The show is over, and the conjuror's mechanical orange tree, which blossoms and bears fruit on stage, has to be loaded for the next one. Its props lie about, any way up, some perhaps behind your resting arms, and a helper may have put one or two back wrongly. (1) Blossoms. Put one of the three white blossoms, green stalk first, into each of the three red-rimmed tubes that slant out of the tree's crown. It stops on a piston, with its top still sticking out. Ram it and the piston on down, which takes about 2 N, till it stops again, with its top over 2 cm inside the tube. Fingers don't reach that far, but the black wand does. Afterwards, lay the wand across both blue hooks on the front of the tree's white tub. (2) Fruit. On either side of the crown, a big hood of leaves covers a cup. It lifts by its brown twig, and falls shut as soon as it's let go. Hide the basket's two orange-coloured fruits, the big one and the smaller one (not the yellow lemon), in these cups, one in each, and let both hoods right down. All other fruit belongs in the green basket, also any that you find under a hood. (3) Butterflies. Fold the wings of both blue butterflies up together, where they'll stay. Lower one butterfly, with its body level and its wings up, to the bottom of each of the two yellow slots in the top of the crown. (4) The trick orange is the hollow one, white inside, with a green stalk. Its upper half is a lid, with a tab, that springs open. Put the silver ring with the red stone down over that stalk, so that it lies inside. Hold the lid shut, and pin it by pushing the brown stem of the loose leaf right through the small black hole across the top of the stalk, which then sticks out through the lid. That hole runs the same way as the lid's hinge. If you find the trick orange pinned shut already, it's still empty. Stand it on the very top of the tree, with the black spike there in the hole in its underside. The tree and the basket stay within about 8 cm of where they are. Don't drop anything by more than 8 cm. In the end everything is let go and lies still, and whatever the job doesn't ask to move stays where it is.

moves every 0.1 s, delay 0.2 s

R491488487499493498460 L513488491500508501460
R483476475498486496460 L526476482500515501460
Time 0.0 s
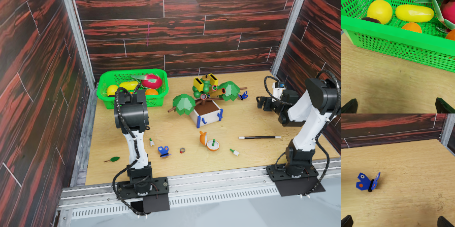C543 R622688477488534593599511509093 L451693454467547582592496539094

R475465464498479495467 L536464475501521502465
R471467460496476494486 L541460473500525503485
R469482456490474493493 L544470470497527503492
R467488456486473493500 L545480467493528503500
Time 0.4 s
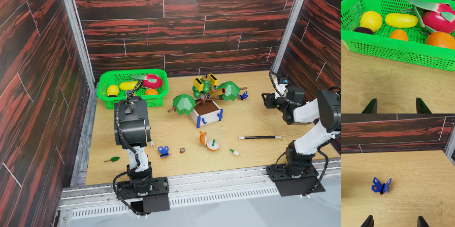C543 R617673469476528593597506523041 L459680449480541589597495524041

R467484457487472493500 L546482467492528503500
R467481455488472493500 L547478468493528503500
R467481453488472493500 L547471469495529503500
R467480451488472494500 L546469468496529503500
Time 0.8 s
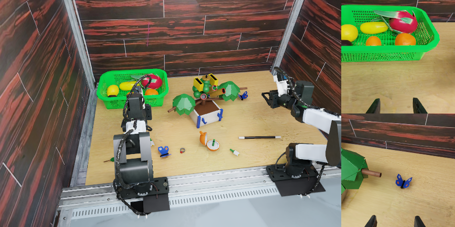C543 R609663457458536583589501545041 L471671440502543590600498499041

R467478450489472494500 L545469467496528503500
R467476449489472494500 L546470466496528503500
R467475447490471494500 L545469465496528503500
R465473446491471495500 L544468465497528503500
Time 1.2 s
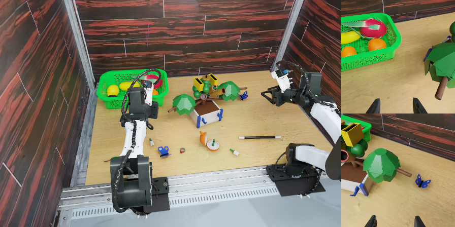C543 R602653446443544570576497565041 L484659432525544587596500473041

R475487459491478497500 L535474470498523502500
R484499472492486499500 L527482476498518502500
R492507483493492500500 L519489481498513502500
R494504488495494501500 L515489486500511501500
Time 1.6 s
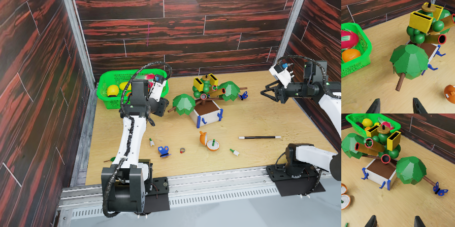C543 R595645435433549555561496579041 L495650424543546578587501451041

R494501491497495501500 L511488489501509501500
R494499493497495501500 L510488491502507501500
R494498494498496502500 L510487492502507501500
R494497494498496502500 L510487492502507501500
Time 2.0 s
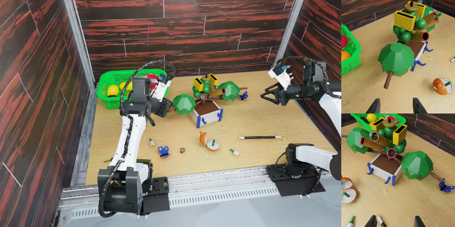C543 R595646433432552552560498580041 L498648421548547574584501445041

R494496494499496502500 L508487493502506500500
R494496494499496502500 L507489495502506500500
R494496494499496502500 L506492496502505500500
R494496494499496502500 L505493497502504500500
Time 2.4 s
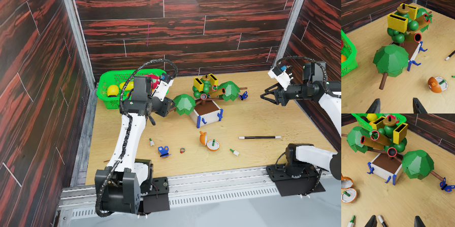C543 R595647433432552552560498580041 L500646419551547572581501442041

R494496494499496502500 L504493498502503500500
R495496495499497502500 L504492498502503500500
R497496497 L503492498502503500500
R498497499 L503492499502503500500
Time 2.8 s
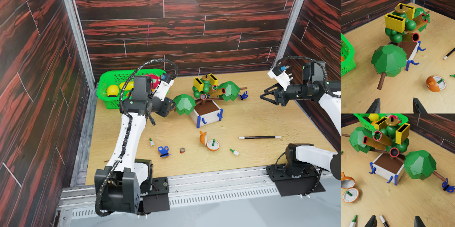C543 R594646432431552550558500581041 L501646419552548571581501441041

R499498499 L503492499503503500500
L503492499503502500500
L503492499503502500500
L502492499503502500500
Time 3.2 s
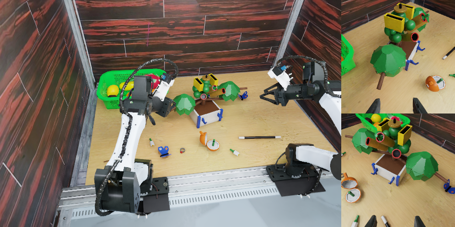C543 R594646432430552550558500582041 L501646419552548571580501440041

L502492499503502500500
L502492499503502500500
L502492499503502500500
L502492499503502500500
L502492499503502500500
L502492499503502500500
L502494499
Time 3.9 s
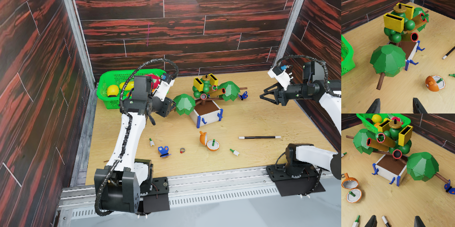C543 R594646432430551549558500582041 L501646419552548571580501440041

L501496499
L500498499
hold
hold
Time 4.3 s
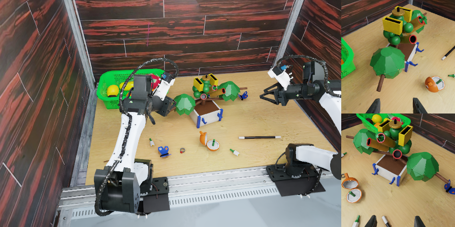C543 R594646432430551549558500582041 L501644419553547571579502439041

hold
hold
R486501505506499497486
R471501509511497495486
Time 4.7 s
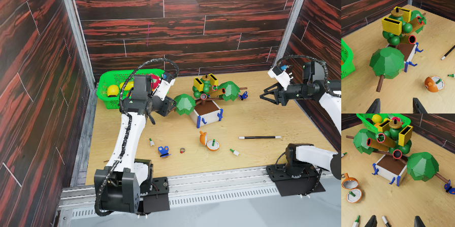C543 R594646432430551549558500582041 L502644418554546571579502439041

R468501513514499495492
R471503522516505495500
R472501529518508495500
R473498529518508496500
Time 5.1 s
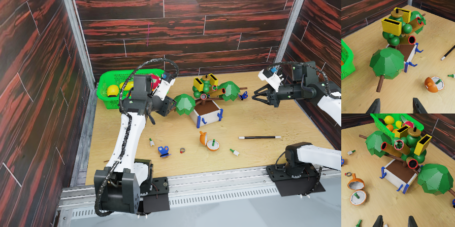C543 R582646430426550545546490588027 L502644418554546571579502439041

R472498532519509496500
R473497532520509496500
R473495529520508497500
R485493525517508499500
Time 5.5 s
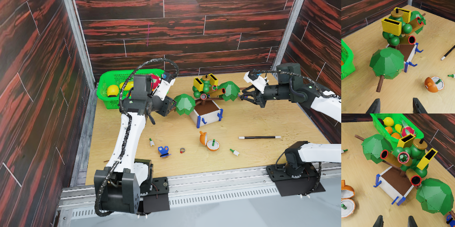C543 R570648434428549549542474587027 L502644418554546571579502439041

R489492523515508500500
R490490519515507501500
R487492516514505500500
R489494515512504500500
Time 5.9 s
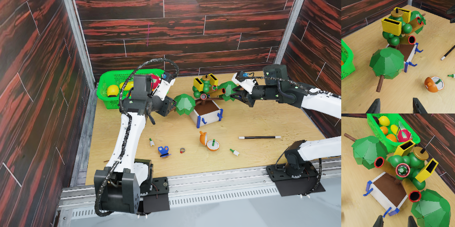C543 R563649439431546555542464583027 L502644418554546571579502439041

R493494514511505500500
R494493512510504501500
R494493511509504501500
R494493510509504502500
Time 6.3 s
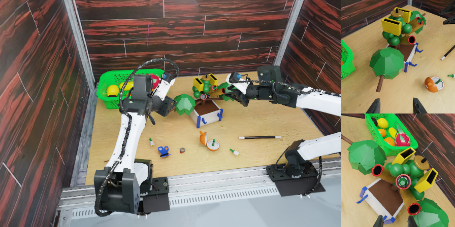C543 R559649441431544557540457581027 L502644418554546571579502439041

R494493510509504502500
R496492509508504502500
R499493509507504502500
R501493508505504502500
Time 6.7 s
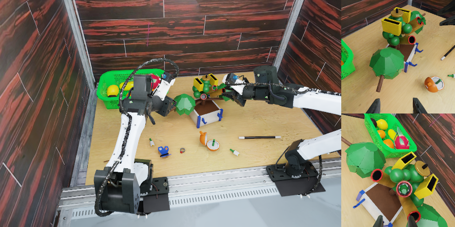C543 R556649441431543558539453580027 L502644418554546571579502439041

R502493507505504503500
R502493507505504503500
R502493506504504503500
R502493506504504503500
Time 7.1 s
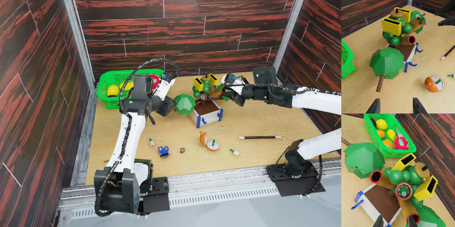C543 R556649442431542559538452579027 L502644418554546571579502439041

R502494506504504503500
R502494506504505503500
R503494506504505503500
R503494506504504503500
R503494506504504503500
R503494506504504503500
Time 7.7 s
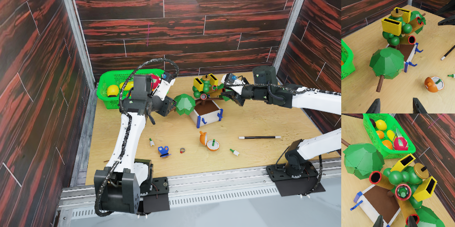C543 R556649442431542559539452579027 L502644418554546571579502439041

R503494506504504503500
R497497512504505503500
R493498516504505503500
R490500519504505503500
R494494515504504504500
R495487514506504505500
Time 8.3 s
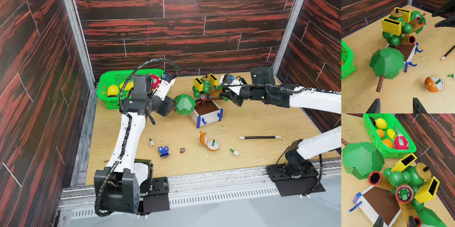C543 R553653444432544559538453579027 L502644418554546571579502439041

R495483514506504506500
R494485515506505506500
R496484513506505505500
R497484513506505505500
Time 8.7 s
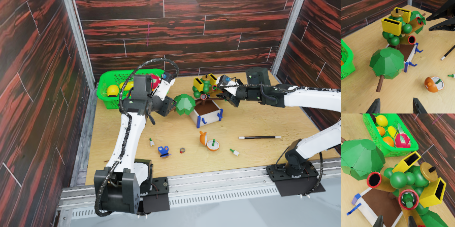C543 R551654446432544559538453579027 L502644418554546571579502439041

R496483513506504506500
R495484514506504506500
R496485513506504505500
R498485513506505505500
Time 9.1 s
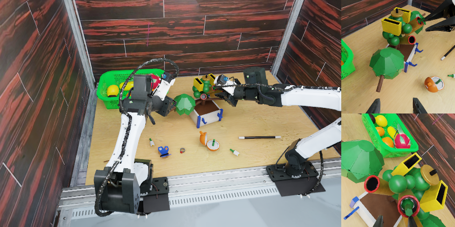C543 R550655447432544559538452579027 L502644418554546571579502439041

R498485513506505505500
R498485513506504505500
R497485512506504505500
R497485512506504505500
R498485512506505505500
R498485513506505505500
R497485512506504505500
R497485512506504505500
R497485512506504505500
R497485512506504505500
R497485512506504505500
R497485512506504505500
R498485512506504505500
R498485513506505505500
R498485513506505505500
R498485513506505505500
R497485512506504505500
R497485512506504505500
R497485512506504505500
R497485512506504505500
R497485512506504505500
R497485512506504505500
R498485512506504505500
R498485513506505505500
R498485513506505505500
R498485513506505505500
R497485512506504505500
R497485512506504505500
R497485512506504505500
R497485512506504505500
R497485512506504505500
R498485512506504505500
R497485512506504505500
R498485513506505505500
R498485513506505505500
R498485513506505505500
R497484512506504505500
R497485512506504505500
R497485512506504505500
R497480516508506507500
R496476520510508509500
R496476519510507509500
R496476519510507509500
R496479517508506508500
R497481515507505507500
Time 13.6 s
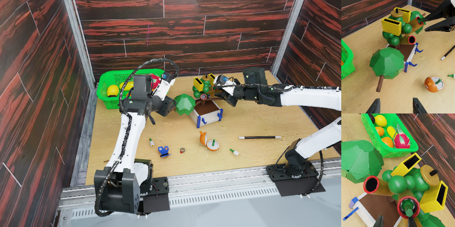C543 R550655447433544559538452579026 L502644418554546571579502439041

R497483513506504506500
R497485512505504505500
R497485512505504505500
R497485512505504505500
R498485513506504505500
R498485513506504505500
R498485513506504505500
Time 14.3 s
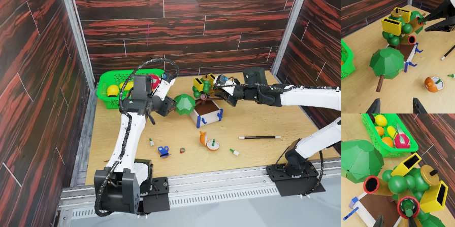C543 R550655447433544559538452579026 L502644418554546571579502439041

R497485512506504505500
R497485512506504505500
R497485512506504505500
R498485513506504505500
R498485513506504505500
R498485513506504505500
R497485512506504505500
R497485512506504505500
R496480516508506507500
R496476520510508510500
R496476520510507510500
R496476519510507509500
R496479517508506508500
R496481515507505507500
R497483513506504506500
R497485512505504505500
R497485512505504505500
R497485512506504505500
R498485513506504506500
R498485513506504505500
R498485513506504505500
R497485512506504505500
R497485512506504506500
R497485512506504506500
R497485512506504505500
R497485512506504505500
R498485513506504505500
R498485513506504505500
R498485513506504505500
R497485512506504506500
R496480515508506508500
R496476519510507510500
R496476520510507510500
R496476519510507510500
R496479517509506509500
R496481515507505507500
R497483513506504506500
R497485512505504506500
R497485512506504506500
R497485512506504505500
R498485513506504505500
R498485513506504505500
R498485513506504506500
R497485512506504506500
R497485512506504506500
R497485512506504505500
R497485512506504505500
R497485512506504505500
R498485513506504505500
R498485513506504505500
R498485513506504505500
R497485512506504506500
R496480515508505508500
R495476519510507510500
R496476519510507510500
R495476519510507510500
R496479517509506509500
R496481515507505507500
R497483513506504506500
R497485512505503506500
R497485512506504506500
R497485512506504505500
R497485512506504505500
R498485513506504505500
R498485513506504505500
R497485513506504506500
R497485512506504506500
R497485512506504505500
R497485512506504505500
R498485513506504505500
R498485513506504506500
R497485512506504506500
R497485512506504505500
R497485512506504505474
R498485513506504505474
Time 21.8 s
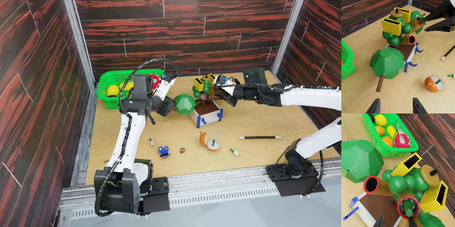C543 R550655447433544559538452579026 L502644418554546571579502439041

R497488510505503505492
R499488509504503505500
R499488509504503505500
R499488509504503505500
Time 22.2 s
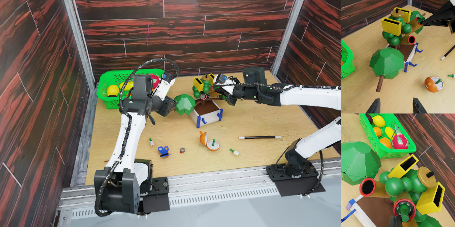C543 R550654448433543560539452578000 L502644418554546571579502439041

R499488508504503504500
R499488508504503504500
R499488508505503504500
R499488509505504504500
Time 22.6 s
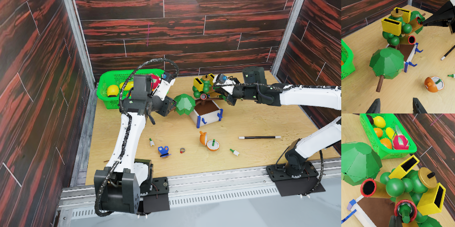C543 R549654448432543560539452579000 L502644418554546571579502439041

R499488509504504504500
R500488509504504504500
R500488509504504504500
R500488509504504504500
R500488509504503504500
R500488509504504504500
R500488508504504504500
R499488508505503504500
R500488509504504504500
R502492505503503503500
R504496500502502502500
R507499497501501501500
R510503493500501500500
R514502490
R518503487
R516499488500501500538
R514496491501502500538
R509494497501503501523
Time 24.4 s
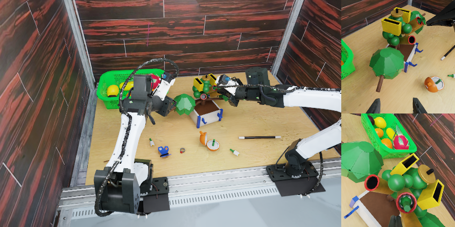C543 R552653445432542560539452578015 L502644418554546571579502439041

R506493501502503501500
R503490504502504502500
R502485506503505503500
R502485506503504503500
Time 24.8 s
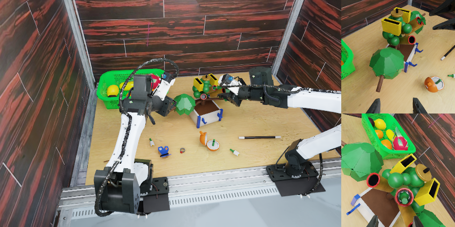C543 R553651444431541560539452578038 L502644418554546571579502439041

R502488505503504502500
R502493503502504502500
R502494503502504501500
R502494503502503502500
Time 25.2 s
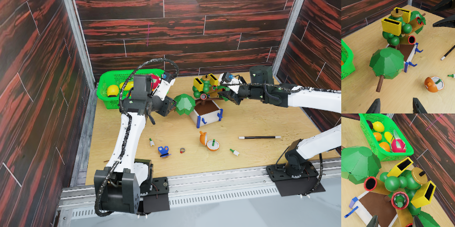C543 R553649445431540561540451577038 L502644418554546571579502439041

R502494503501503502500
R503494503502503502500
R503494503502503502500
R503494503502503502500
R503494503502503502500
R503494503502503502500
R503494504502504502500
R502494503501503502500
R502494502501503502500
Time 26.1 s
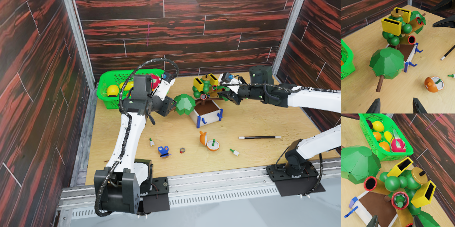C543 R553649445432540561540451577038 L502644418554546571579502439041

R501494502
R501494501
R500494501
R500494501
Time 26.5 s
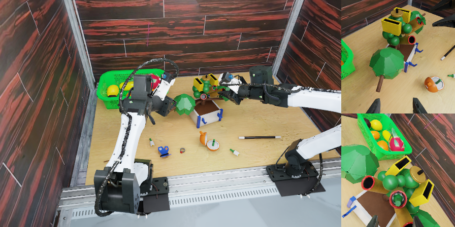C543 R554649445433540562541450576038 L502644418554546571579502439041

R500494501
R500494500
R500494500
R500494500
R500494501
R498494503
R495495506
R492495508
R491495510
R491495510
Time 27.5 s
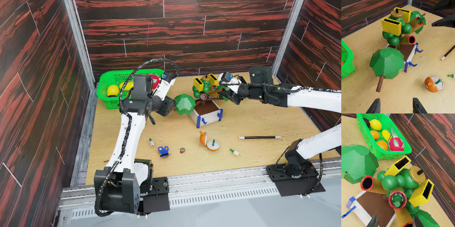C543 R553650446433540563542451576038 L502644418554546571579502439041

R492493509502501503500
R494493508502501503500
R496492506502501503500
R498492504502501503500
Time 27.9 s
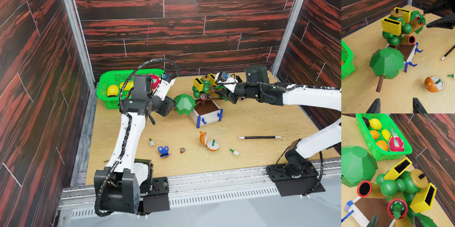C543 R550651448433541562541451576038 L502644418554546571579502439041

R499492504502501503500
R499493503
R499495504
R498498505
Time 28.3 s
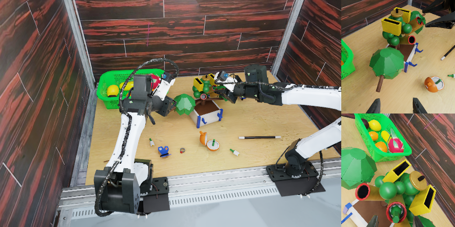C543 R550650448433539563542450576038 L502644418554546571579502439041

R498500506
R498503506
R499502505
R500501504
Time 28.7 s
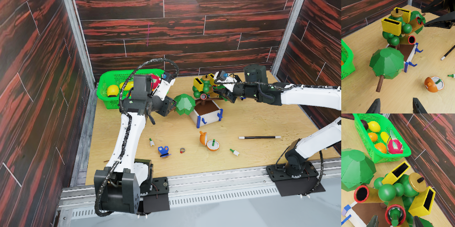C543 R549650449433539563542450576038 L502644418554546571579502439041

R501501503
R501502503
R501502502
R501503502
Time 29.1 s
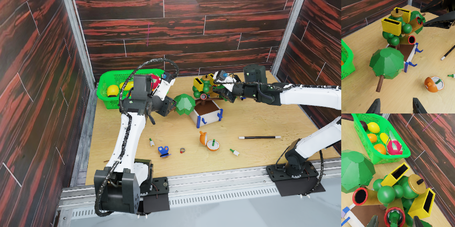C543 R549650449432537563543450575038 L502644418554546571579502439041

R502503503
R502503503
R502503503
R501503502
R501503502
R501503502
R502503503
R502503503
R501503502
R501504501
R501504501
R501504501
R502504502
R502507502
R502510502498500499500
R502511502
R503510502
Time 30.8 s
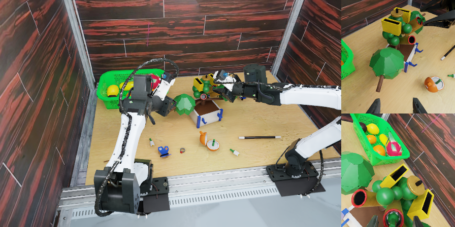C543 R548649450432537564543450575038 L502644418554546571579502439041

R502508500
R502506499
R501504499
R501504499
R501504499
R502504499
R502504500
R502504499
R501504499
R501504499
R501504499
R502504499
R502504499
R501504499
R501504499
R501504499
R501504499500500499462
R501504499500500499462
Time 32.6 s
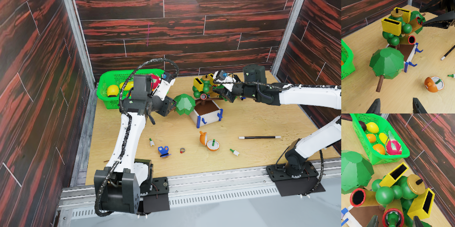C543 R549650450433537564543450575038 L502644418554546571579502439041

R502504499500500499485
R502504500500500499495
R502504500500500499495
R502504499500500499495
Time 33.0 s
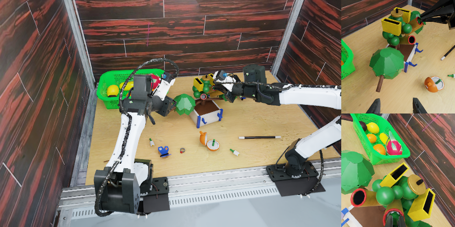C543 R549650450432537563543450575006 L502644418554546571579502439041

R502504499
R502504500
R502504500
R502504499
R502503500
R502504500
R502504500
R502504500
R502504500
R502504500
R502503500
R502503500
R501502500
R501502500
R501502500
R501502499
R501502499
R501502499
R501502499
R501502499
R502498496 L512501501504506497495
R503495493 L524501501508512494495
R505491491 L535501502512517491500
R507488490 L539496502515520489500
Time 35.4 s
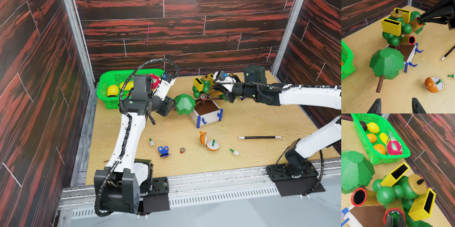C543 R549650450432537563543450575006 L503646419557545569577502436036

R507487489 L540490504517520487500
R507487490 L540486504519521486500
R507485488 L541486504519521486500
R508482486 L540486503519521486500
